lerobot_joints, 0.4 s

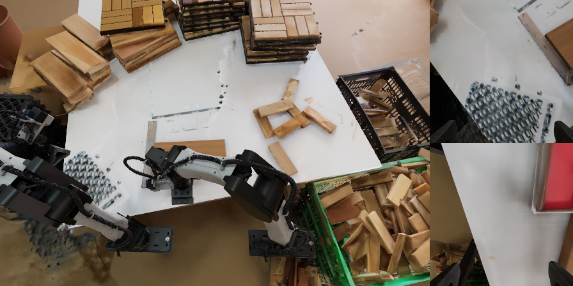R joints 63 112 79 -56 -2 -32, 158 95 50, -2 3 -100, 100 8 -2, 84. L joints 64 101 100 -90 36 91, 226 466 238, 52 -27 -81, -46 -89 0, 93. Camera -92 -32 871, 47 3 -88, 3 -100 -2
{"right_j1.pos": 62.8, "right_j2.pos": 112.1, "right_j3.pos": 78.6, "right_j4.pos": -55.5, "right_j5.pos": -2.1, "right_j6.pos": -31.5, "right_grip.pos": 89, "left_j1.pos": 63.6, "left_j2.pos": 100.6, "left_j3.pos": 99.9, "left_j4.pos": -90.0, "left_j5.pos": 35.9, "left_j6.pos": 91.3, "left_grip.pos": 99}

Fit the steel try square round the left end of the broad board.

{"right_j1.pos": 63.2, "right_j2.pos": 114.8, "right_j3.pos": 76.3, "right_j4.pos": -52.5, "right_j5.pos": -0.6, "right_j6.pos": -31.6, "right_grip.pos": 89, "left_j1.pos": 63.6, "left_j2.pos": 100.6, "left_j3.pos": 99.8, "left_j4.pos": -90.2, "left_j5.pos": 36.1, "left_j6.pos": 91.3, "left_grip.pos": 100}
